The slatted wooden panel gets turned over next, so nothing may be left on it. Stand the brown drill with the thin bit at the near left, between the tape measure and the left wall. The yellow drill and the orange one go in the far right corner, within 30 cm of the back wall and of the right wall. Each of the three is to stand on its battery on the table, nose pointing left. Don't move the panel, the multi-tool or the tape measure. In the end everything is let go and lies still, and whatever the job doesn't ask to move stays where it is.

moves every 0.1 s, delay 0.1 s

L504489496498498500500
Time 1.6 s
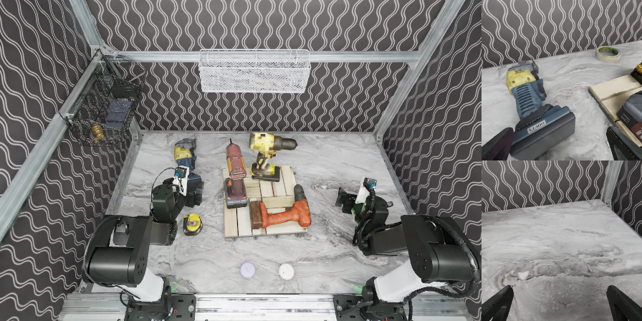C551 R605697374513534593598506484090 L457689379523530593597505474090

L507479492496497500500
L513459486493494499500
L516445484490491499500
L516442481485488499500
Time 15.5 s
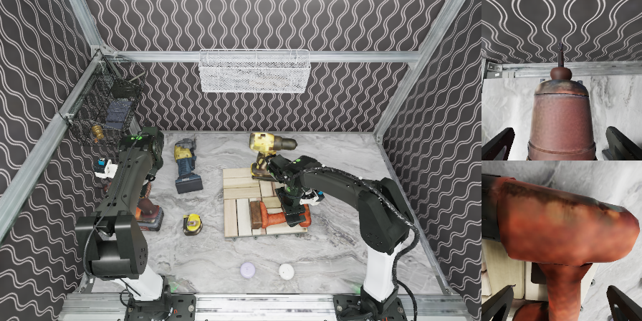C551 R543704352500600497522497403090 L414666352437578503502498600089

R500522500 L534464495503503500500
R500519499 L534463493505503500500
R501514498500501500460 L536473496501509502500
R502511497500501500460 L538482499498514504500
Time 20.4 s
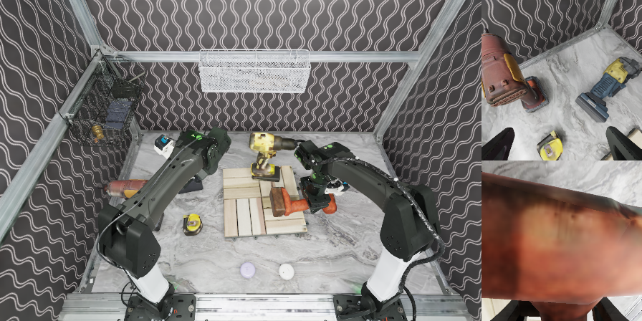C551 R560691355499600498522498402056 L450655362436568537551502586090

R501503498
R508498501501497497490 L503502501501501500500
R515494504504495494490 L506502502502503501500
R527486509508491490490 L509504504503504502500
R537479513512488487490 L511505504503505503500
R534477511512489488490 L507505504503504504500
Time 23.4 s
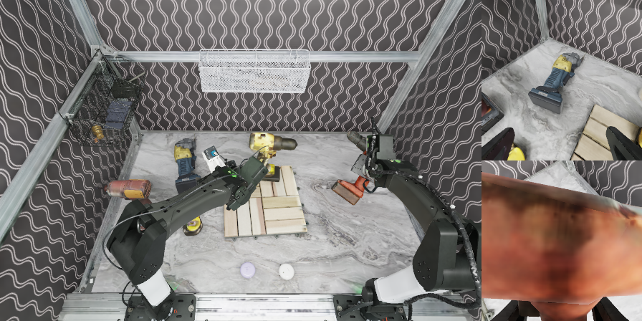C551 R613676382530576558584509446056 L478665371449546573581498558090

R520450557533495490490 L507501505506503506500
R522446560535493489490 L509501506507504506500
R516444552533495490490 L505497506507502505500
R511442547532496492490 L502498504506501504500
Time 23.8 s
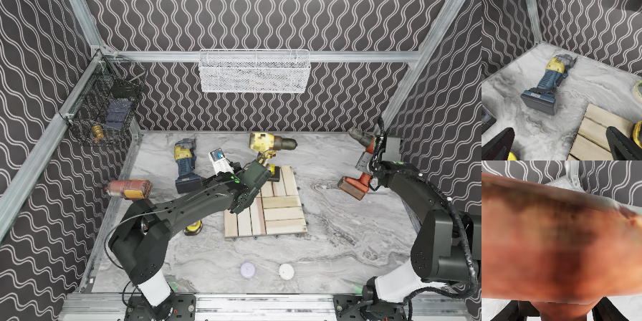C551 R618677389529570565588507453056 L481667372452542577584499554090

R512440546533497492490 L502498504505500504500
R510441542531498493490 L500498503505500503500
R519440551535496491490 L505501503505502505500
R518440547534497491490 L504501503505501504500
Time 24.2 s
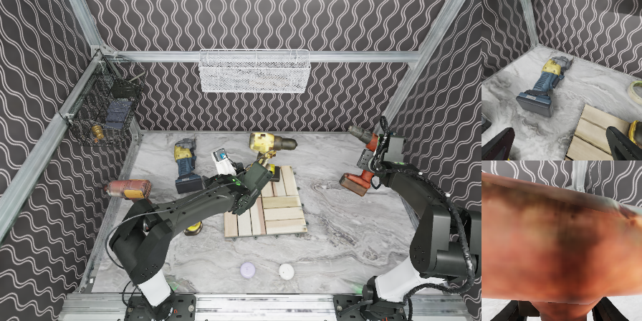C551 R620677393527567569590507458056 L483667373453540579586499552090

R515439543533498492490 L502499502505501504500
R509436537532500493490 L499498502505499503500
R505434534531500494490 L497497501504499503500
R505435533531500495490 L497496501504498502500
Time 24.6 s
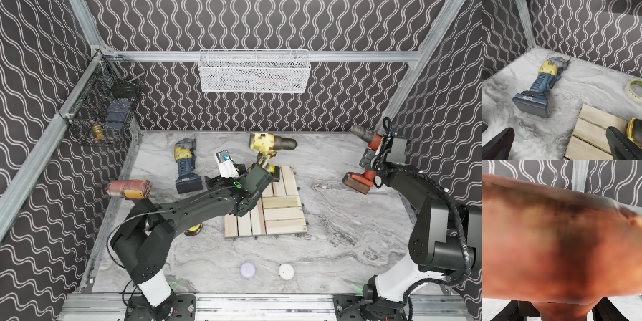C551 R623678396527565571591506460056 L484668373454538580587500550090

R515433544535497492490 L503499502505501503500
R514434543534497492490 L503500502504501503500
R513437540532498492490 L503501501503501502500
R514437538531498491490 L505499503503501501500
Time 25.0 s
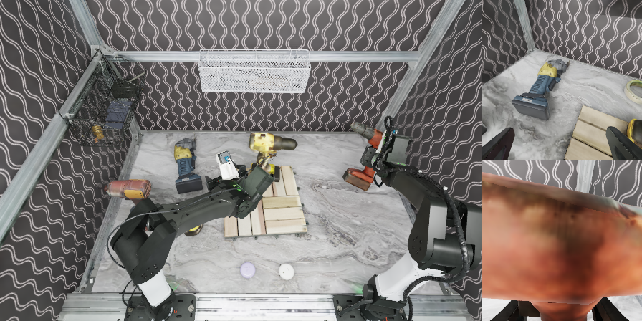C551 R624677400526560576593507463056 L485668373454535582587501549090

R511436535530498492490 L503500502503501501500
R510436534530498493490 L502501501
R508435531529499494490
R507434530529500494490
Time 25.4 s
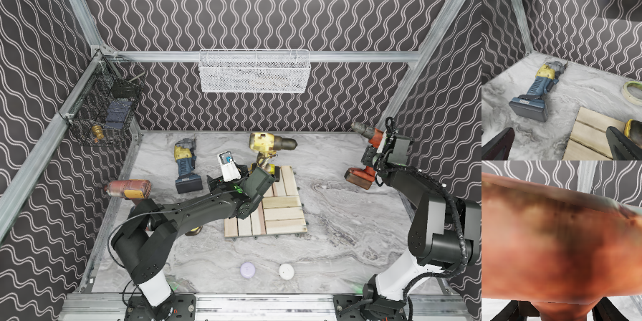C551 R626678402525559577594506465056 L486668374455533583588501548090

R507434530529500494490
R516431541533497491490 L505503501502502502500
R516432540533497491490 L506503501502502502500
R514435536531498492490 L505502501
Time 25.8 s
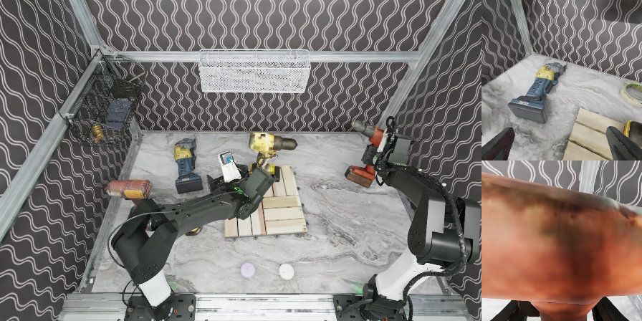C551 R627677404524555580594506467056 L486669374455532584588501547090

R518434538532495489490 L509502504502503501500
R513434535530495490490 L507501503502502501500
R511435533529496491490 L505502502
R511434531530496490490 L506501502501502501500
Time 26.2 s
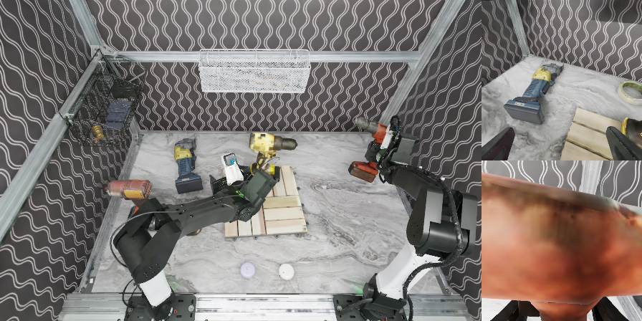C551 R631677409524550583595505470056 L488669374457530585589502545090

R508433528529496491490 L504501502
R506432527529497491490 L503501502
R513431535532494489490 L508503503502503501500
R512431533531495489490 L507503502502503501500
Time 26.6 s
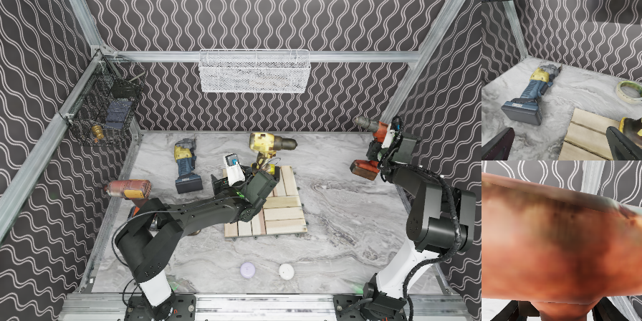C551 R633677411522548585596504472056 L490670375458529586590502544090

R511431531531496490490 L506503502
R514429534532494488490 L510502503502503501500
R510428531532494489490 L508500503502503500500
R507427529531495489490 L507502502
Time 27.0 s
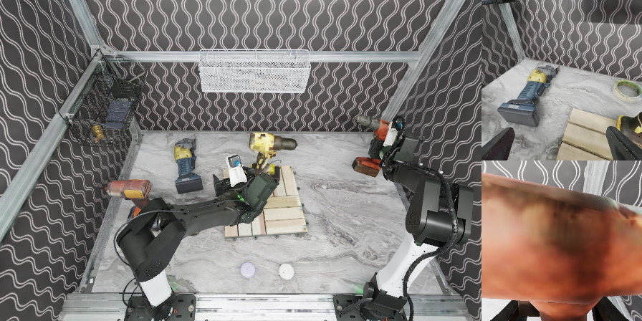C551 R636678416520544588597503476056 L491671375459526587591503541090

R504428520529497490490 L503501502
R501428517528497491490 L502499502
R501428517528497491490 L502500502
R501428517528498492490 L501501501
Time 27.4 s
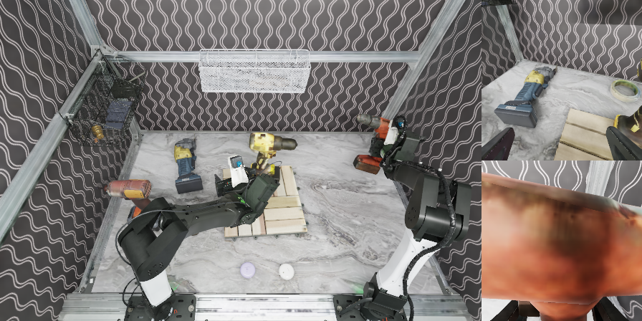C551 R637677419519541589598502478056 L492671375460525588592504540090

R507429524530496490490 L505503502501502500500
R512435536531494487490 L510505503502504501500
R516444546531492485490 L515507504503505502500
R518455548529492484490 L518506504504506503500
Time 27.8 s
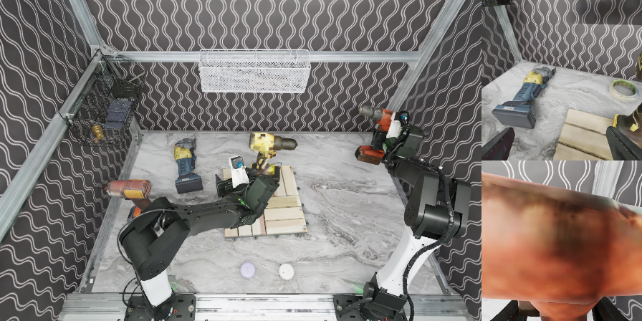C551 R638669426516529594599501483056 L493672376462524589592504539090

R512463533524494487490 L515502504504505501500
R507465531522494487490 L515500504504505501500
R503461535523493487490 L516499505505505500500
R503455544526492485490 L518501505505506501500
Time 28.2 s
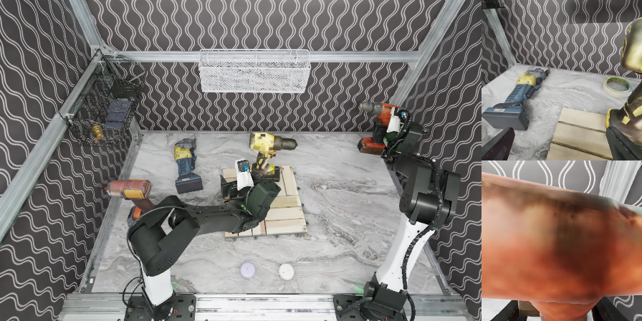C551 R643672438511521597599496489056 L498675377465521592594507534090

R502452533525493487490 L515501504504506501500
R501455531524494487490 L516501504504506501500
R500457533524493487490 L520500505505507501500
R501457534524494487490 L522502505505508501500
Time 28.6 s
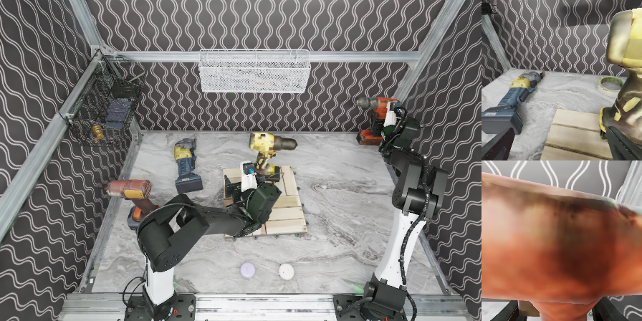C551 R645672451505512599599490497056 L501677378469517594595509530090

R500468525521496489490 L525505505505510502500
R498480515517497491490 L528505506506511502500
R498488507514498492490 L533505507507513501500
R498492502514499493490 L536506507508514502500
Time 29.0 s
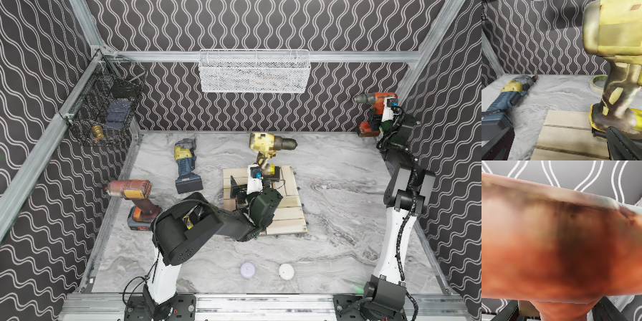C551 R646674460499503600599484501056 L507681379474512596596514525090

R498491499514500494490 L536503507508514501500
R498486498516501494490 L537500507509515500500
R499477497518501494490 L536495508509514499500
R498471497519502493490 L535491508509513498500
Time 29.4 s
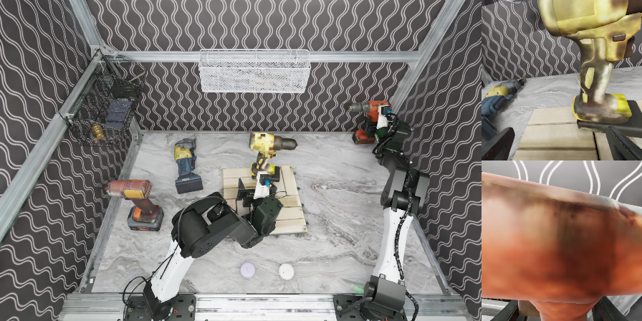C551 R646685461498507600599485503056 L514688379482508598597520516090

R499477496517502494490 L532488507509512497500
R499481496515502494490 L529488506508511497500
R500489496511502496490 L523488504506509497500
R500495497507502497490 L518487504505508496500
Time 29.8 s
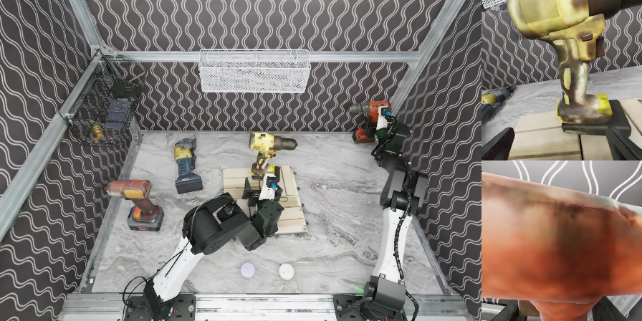C551 R646685461498503600599483503056 L520690381489503599597522510090

R500500497505502498490 L515486503504507495500
R500502497504502498490 L514488503504506495500
R500505497503502499490 L513489503503505496500
R500508498502502499490 L513489503503505496500
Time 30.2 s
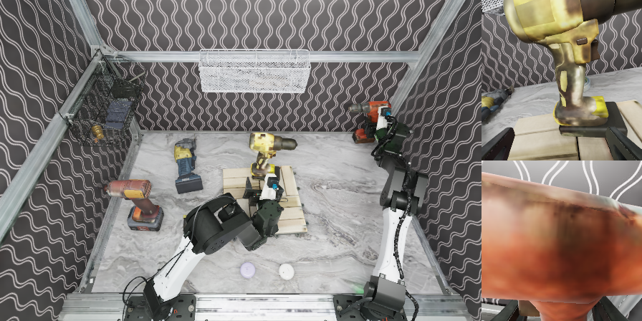C551 R646684461498503600599483503056 L521689381491501600597521509090

R500511498500502500490 L511491502502505497500
R500514498499502500490 L508495501501504498500
R501517498498502501490 L504498500
R501519498497502501490 L502498500
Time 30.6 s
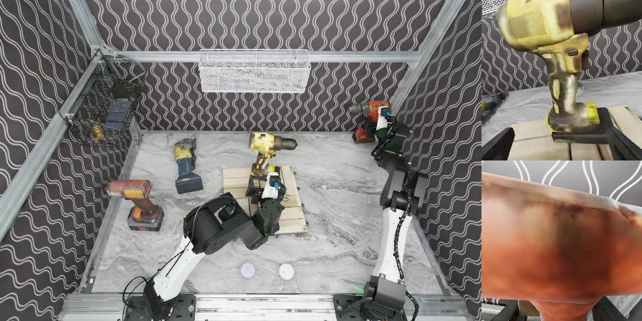C551 R646684461498503600599483503056 L523687382495500600598519505090

R500519498497502501490 L500498500
R500519498497502501490
R500519498497502501490 L499498500
R501519498497502501490
R501519498497502501490
R501518498497502501490
R501518498497502501490
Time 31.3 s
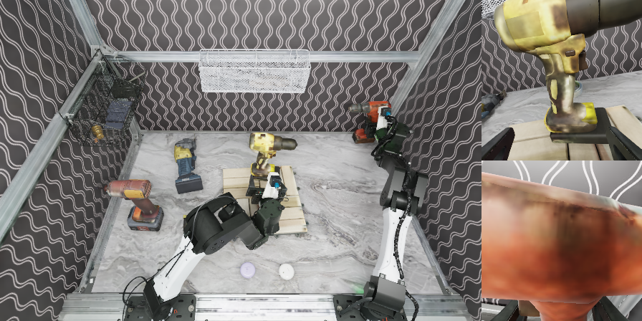C551 R646685461498503600599484503056 L524687382496500600598519504090

R501518498497501501490
R500517499496501500490
R500517500496501500490
R500517500495501500490
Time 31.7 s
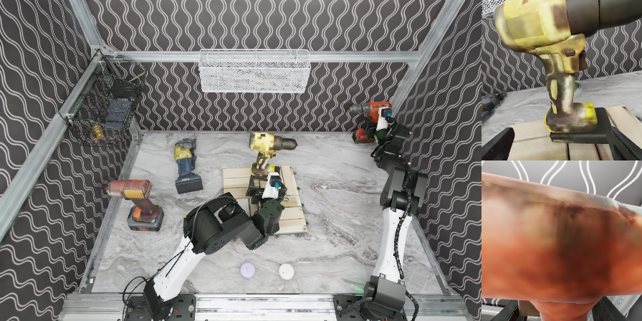C551 R646685461498501600599484502056 L524687382496500600598519504090

R500516500495501500490
R500516500495501500490
R500516500495501500490
R500516500495501500490
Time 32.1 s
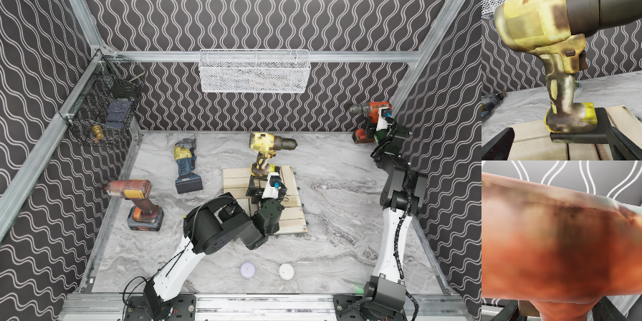C551 R646685461498500600599484502056 L524687382496500600598519504090

R500516500495501500490
R501515500495501500490
R501515500495500500490
R500515500495500500490
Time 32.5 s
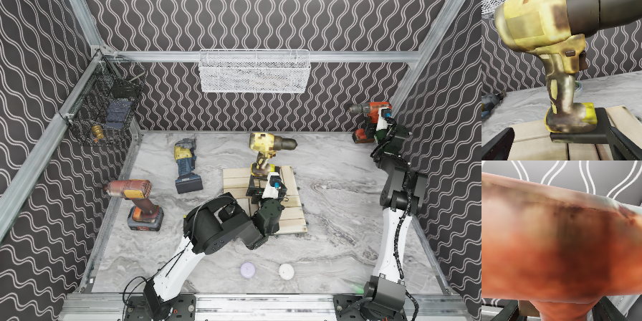C551 R646685461499500600599484501056 L524687382496500600598519504090

R500515500495500500490
R500514500495500500490
R501514500495500501490
R501514500496500501490
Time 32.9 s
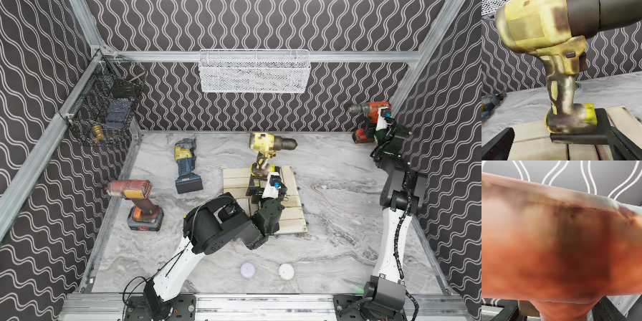C551 R646684461499501600599483501056 L524687382496500600598519504090

R502514500496500501490
R502514500496500502490
R502513500496500501490
R502513500496500501490
R501513500496500501490
R500513500496500501490
R500512500497500501490
R500511500497500501490
R500511500
R500510500
R500511500
R500510500
R500510500
R500510500
R500510500
R500510500
R500510500
R500510500498500501535 L500501512500499500500
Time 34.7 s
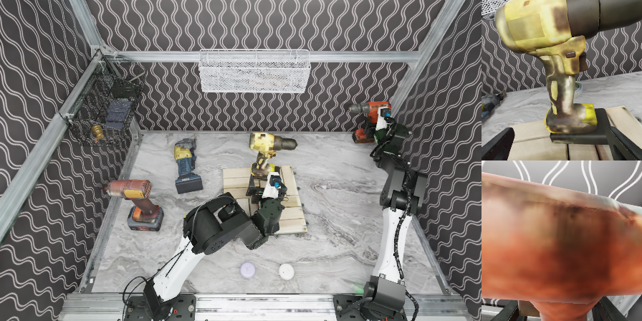C551 R646684461499501600599483501056 L524687382496500600598519504090

R500510500498500501535 L500502524
R499508500498499501529 L500502537
R498487500506499502500 L498509546500498501500
R498471501510498502500 L497519535498499503500
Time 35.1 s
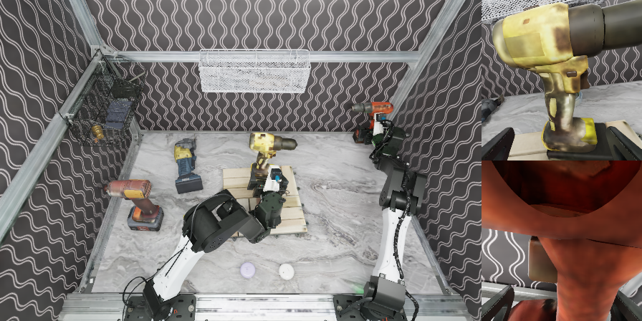C551 R646696460500514599598483502089 L525682388494497600599515506090

R498464502512498501500 L500525526496500505500
R498464502512499501500 L502523520496502505500
R498464497512499500500 L504518522497502503500
R499466492512499499500 L503517523498502503500
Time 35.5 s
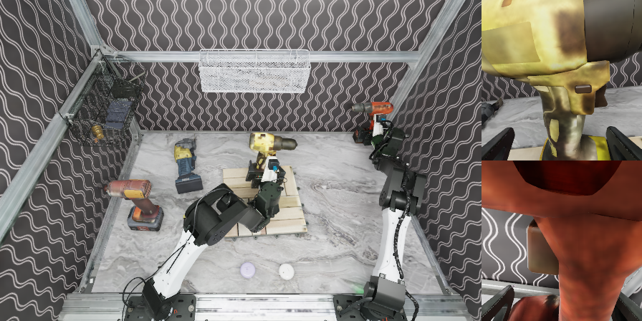C551 R646696460500513599599486502089 L524683397493497600599516507090

R499469484510499498500 L498519524497500503494
R498463479510499497500 L498520523497500503494
R499459472510499496500 L499520516497501503460
R498456468511498495500 L501519510497501503460
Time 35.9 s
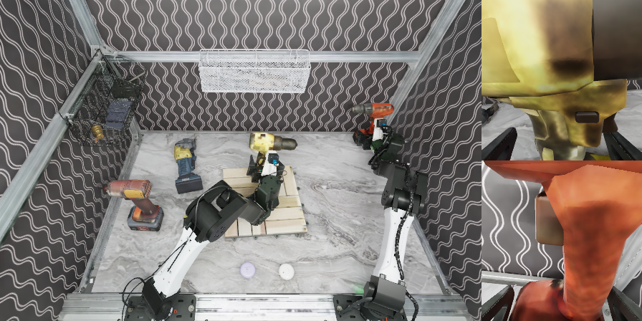C551 R645700453500515599599488502089 L524683403493497600598516508069

R493452467512496495500 L501520505497501503460
R490447467513494495500 L501519505498501502460
R484444469514491495500 L500519505498500502460
R480445471514490495500 L500519504498500502460
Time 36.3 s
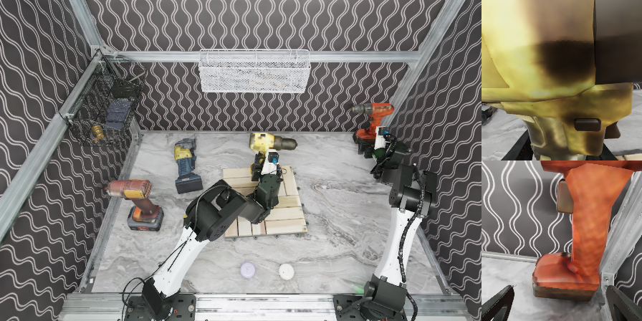C551 R643700443497516599599490505089 L524683403493498600598516507047

R475447474514488495500 L500518504498500502460
R471451475513487495500 L500518504497501502490
R469454476512486496500 L500503504499501501490
R469456476511486496500 L500488504500501499490
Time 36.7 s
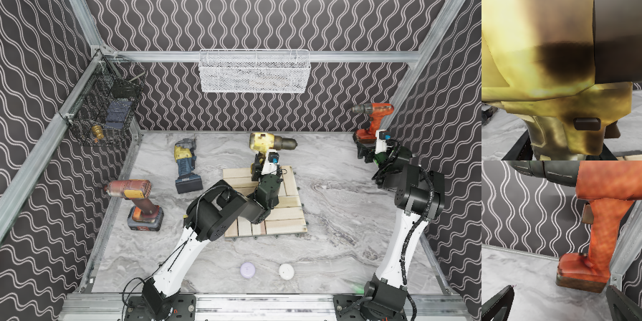C551 R636695434487513598599491514089 L524683403493497600598516508047

R477459484511489496500 L500487503
R479460486511490496500 L500473503502503498490
R479463486510490496500 L500458502504505497490
R477466483509490497500 L500445502506507496490
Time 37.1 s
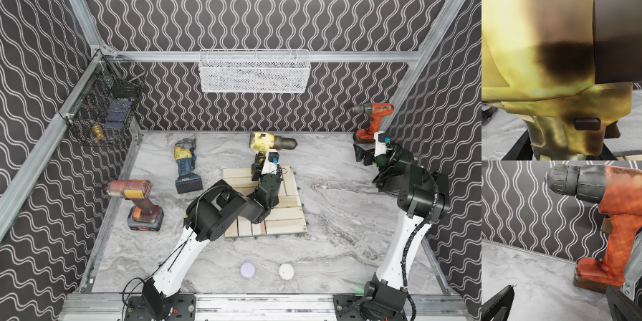C551 R629691429478511597597491523089 L524683404493498600598516507047

R474465479509489497500 L500441500508514496490
R470464477510487497500 L501437496511521495490
R466464475510486497500 L502434492514525495490
R463464475510485497500 L504430490516528494490
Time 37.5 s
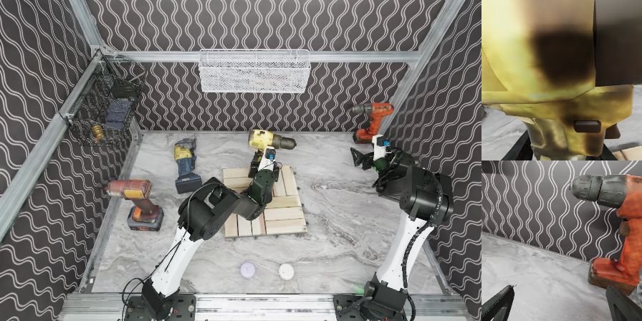C551 R623690422469510594594492532089 L523683405506503600598517493047

R462466474510484497500 L506426490518529494490
R472469482509488496500 L508426490519523493490
R482472489509492496500 L510426490520515492490
R490475495508496496500 L509426490520509490490
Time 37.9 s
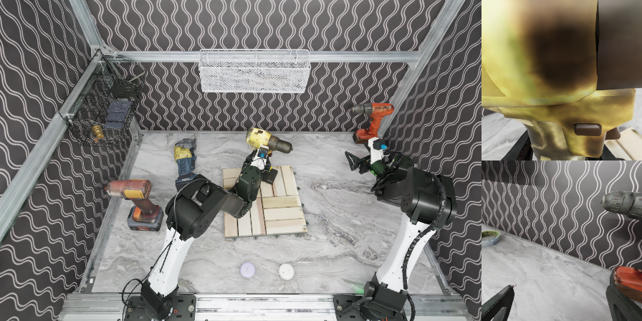C551 R615686416458508590590492543089 L522683405527507596595518473047

R493478496508497497500 L506426490520506490490
R494479497507498497500 L506426490520505490490
R494479498507498497500 L506426490520505490490
R495482498506498497500 L506427490520505490490
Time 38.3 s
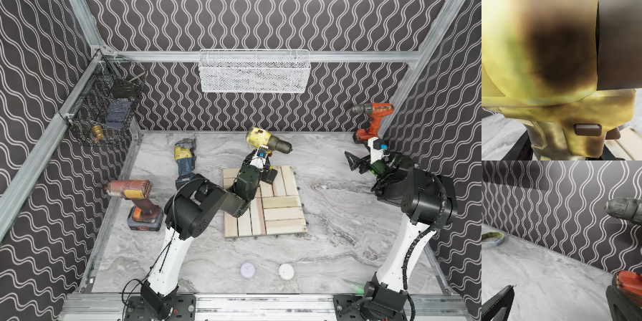C551 R613683416456505590589490544089 L522683405529507595594519470047

R497487499505499498500 L505428491519504489490
R489494492502496499500 L504426491520511487490
R491500492500496500500 L502428493519509485490
R482499487500493500500 L501426494520515483490
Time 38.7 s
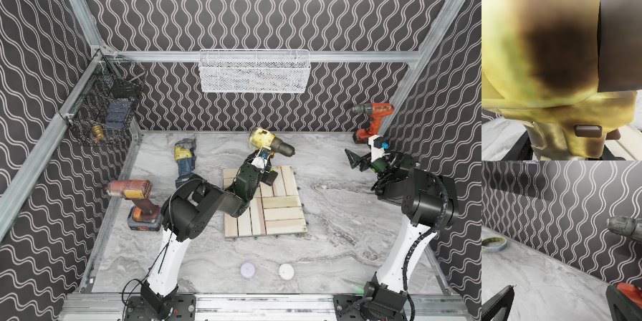C551 R611680414454502589588487546089 L524682403536509593590523463047

R487498492500495500500 L498427498520510482490
R491499494500496500500 L497427499520507481490
R497500498 L497426500520502481490
R500502500 L494426501520500480490
